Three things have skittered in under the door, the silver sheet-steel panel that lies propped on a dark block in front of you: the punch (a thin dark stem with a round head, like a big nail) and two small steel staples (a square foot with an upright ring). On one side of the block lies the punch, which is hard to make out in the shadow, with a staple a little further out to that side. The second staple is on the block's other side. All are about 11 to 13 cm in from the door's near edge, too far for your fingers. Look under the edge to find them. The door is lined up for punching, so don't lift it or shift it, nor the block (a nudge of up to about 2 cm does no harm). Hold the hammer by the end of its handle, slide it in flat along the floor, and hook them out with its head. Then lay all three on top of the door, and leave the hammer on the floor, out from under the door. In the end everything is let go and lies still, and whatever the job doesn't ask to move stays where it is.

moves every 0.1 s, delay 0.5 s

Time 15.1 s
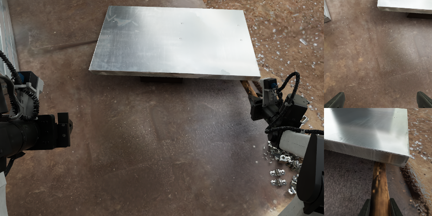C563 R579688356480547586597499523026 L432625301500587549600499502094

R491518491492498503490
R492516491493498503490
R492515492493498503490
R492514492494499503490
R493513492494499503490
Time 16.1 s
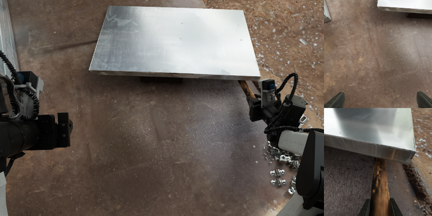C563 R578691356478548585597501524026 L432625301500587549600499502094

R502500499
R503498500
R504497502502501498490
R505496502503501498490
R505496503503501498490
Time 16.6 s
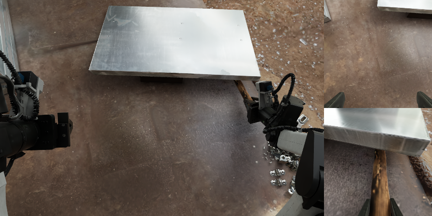C563 R576694354475552582596505526026 L432625301500587549600499502094

R505495503503501498490
R505495504503501498490
R505495504503501498490
R510495499503506498490
R515495495502510498490
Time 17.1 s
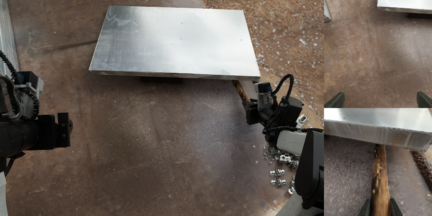C563 R575695353475553581596506526026 L432625301500587549600499502094

R514494484502510499490
R513490476501510499490
R513485469502509499490
R515480469503509498490
R515478470504508497490
R514474472505506496490
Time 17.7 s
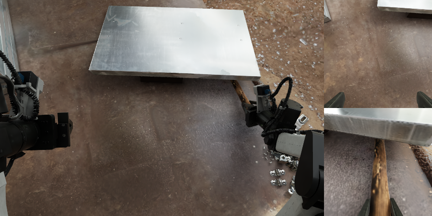C563 R574697351475553581596505526026 L432625301500587549600499502094

R512471473505505496490
R511469475505504495490
R509468476506503495490
R508468477507502495490
R506468479508500495490
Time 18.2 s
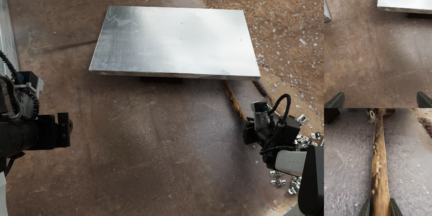C563 R570699333473557577596509526026 L432625301500587549600499502094

R505469482509498495490
R503469488510495495490
R501470492510493496490
R498471496511491497490
R495472497512490497490
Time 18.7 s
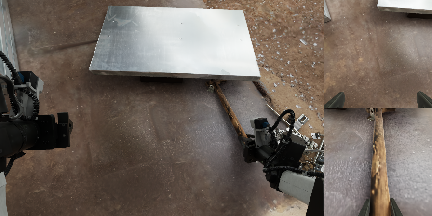C563 R565697315470562572595511530026 L432625301500587549600499502094

R490473501512489497490
R487473506512489497490
R485473511512490498490 L512508504501502500495
R483474514513490498490 L524516509502504500495
R486473516513492498490 L530520511503505500500
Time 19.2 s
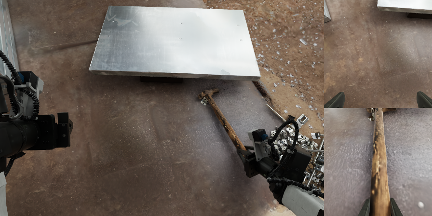C563 R561696306461563567590513541026 L432625301500587549600499502094

R494473518513496498490 L531516515507504500494
R502472519514499498490 L529513518509502501494
R507472521514501498490 L528511518510502501500
R513471527513504498490 L528511520510501500495
R518471532513506498490 L528512521510501500495
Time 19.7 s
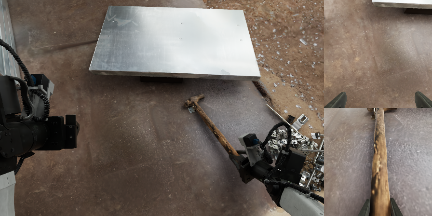C563 R553696303452564560584514552026 L439631302504589546600498496090

R522470537513507498490 L528511520510501499500
R526469541512510498490 L529511520510501499495
R531468544512513498490 L530511521511501499495
R534468545512515497490 L529510521510502499500
R538467545511519498490 L530511522510502498494
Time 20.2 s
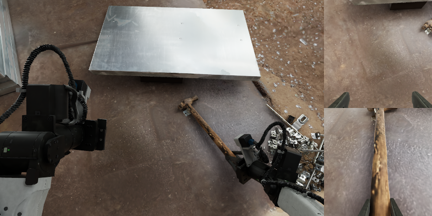C563 R552696303451564559583514554026 L452641306507587548599499487080

R541467544510523498490 L531513523510502498494
R544467544510526498490 L531517523508502498500
R547468544510530498490 L533519523507502499495
R551469546510533498490 L534518524508502498495
R550469544511530496490 L524510520507501498500
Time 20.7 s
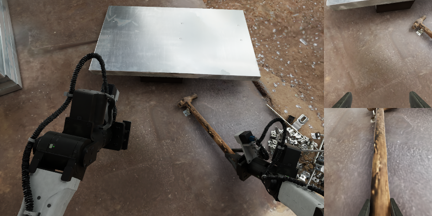C563 R552697305448563558582519554026 L465648311511585552598500479072

R550470542511530496490 L521509519507500498500
R550471542511531496490 L524511520507501498495
R552472543510534497490 L532518520507503498495
R553472542510535497490 L534522519506504498500
R551474541511533496490 L535521520507503498494
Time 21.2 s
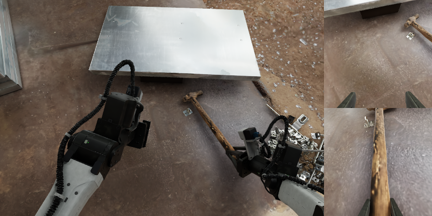C563 R553696307451562561586527542026 L478658316516582554596500472065

R550476539512532496490 L536518522508503497494
R549477537513530495490 L535516522508503497500
R547477535514528494490 L535518521507503497495
R548478534514527493490 L535518521507503497495
R548478533514526493490 L534517519507503497500
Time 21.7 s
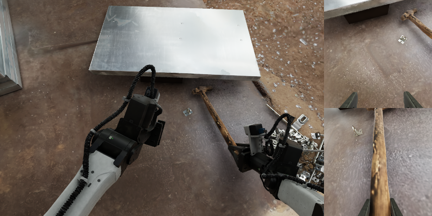C563 R556695311456561565590533529026 L488666320520581556594500466058

R548476533513525492490 L525509516507502497500
R547475532513525492490 L521505515507501497495
R547475531513524492490 L519503515507501497495
R546476531513524492490 L519506514506501497500
R546475531513523492490 L518506512505501498500
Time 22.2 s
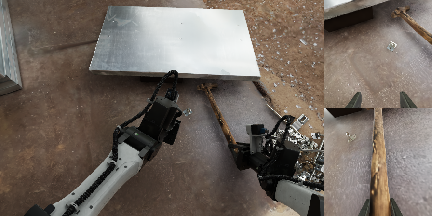C563 R556697312458559569590536525026 L502675325525578557591501459050

R546475530513523492490 L516502512505501498500
R546474530512523492490 L514500511505500498500
R545474530512523492490 L513498512505500498500
R545474530512523493490 L514497512505500498500
R545475530512523493490 L514496512505501498500
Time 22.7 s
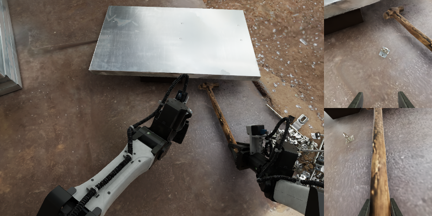C563 R557698313459558571591535524026 L508680328528576558590500456046

R543475529512522492490 L514495513505501497500
R538476527512518492490 L512492512506500497500
R531475525513515493490 L511490511505500497500
R528475524512513493490 L510490510505500497500
R526476523512511493490 L509490510505500498500
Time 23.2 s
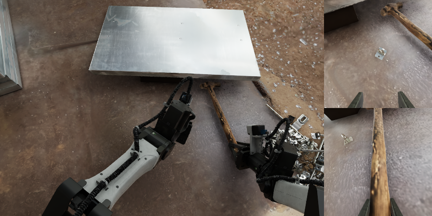C563 R558698314462558572592535520026 L511683329529577558589501455046

R521477520512508493490 L508491510505500498500
R515477519512505493490 L508491509505500498500
R510478517511502494490 L507492508504500498500
R504479515511499495490 L504495506
R500481513510497496490 L502497504
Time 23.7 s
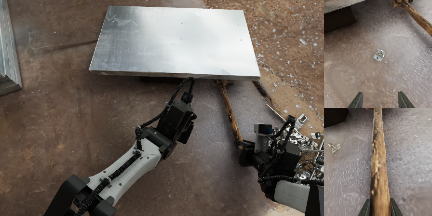C563 R564698316472558576594534509026 L511683329529576558589500454046

R498484510508496497490
R496488506506496498490
R495492504504496499490
R495494502503496500490
R494496501502496500490
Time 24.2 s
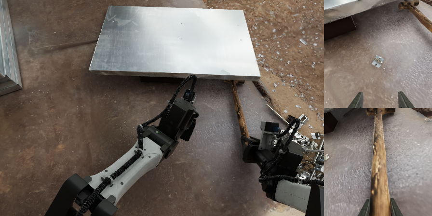C563 R569696319482556581596529502026 L514681332531573561589500454046

R494498499501496500490
R494500498500496501490
R494501498499497501490
R494501498499497501490
R495502497499497501490
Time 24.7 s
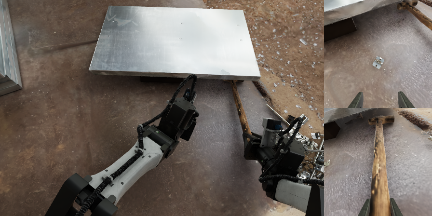C563 R570693321483552584596527504026 L514681332531573561589500455046

R497503497
R497504497
R497504497
R499504497
R500504497
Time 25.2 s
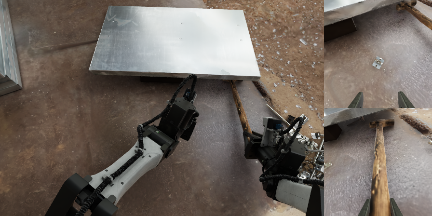C563 R570692322482551584596526505026 L514681332531573561589500455046

R500504497
R499504498
R498504498
R499504498
R499504498
R500504498 L502506502500492500500
R499504498 L506511506500485500500
R500504498 L508516508499479500500
R499504498 L508516509500475499500
R500504498 L503515510500472499500
R500504498 L499515509500471499500
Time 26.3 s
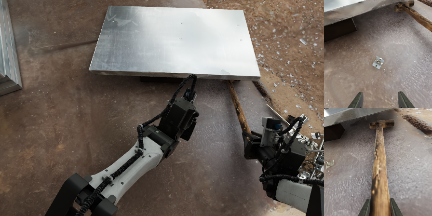C563 R569692321480550584596526507026 L514681332530573562589501455046

R500504498 L497517508499470500500
R499503498 L496519506498470500500
R499503498 L494524508498472501500
R500503498 L491528510498474502500
R500503498 L486530513498480503500
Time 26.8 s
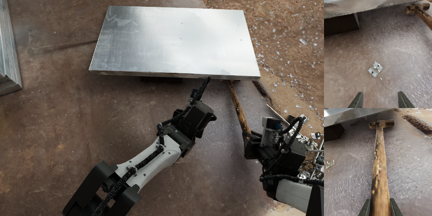C563 R569692321480550584596526507026 L521687337515572568597501477046

R500503498 L483530513497486503500
R500503498 L482526512498491503500
R500503498 L484521512498494502500
R500503498 L485514510499495502500
R500503498 L489507507500496501500
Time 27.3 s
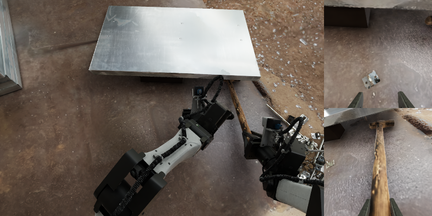C563 R569692321480550584596526507026 L524696344497571570600500505046

R500503498 L493503503500497500495
R499503498 L495501502501497500495
R499503498 L495501502501497500493
R500503498 L495501502501497500493
R500503498 L495501502501497500493
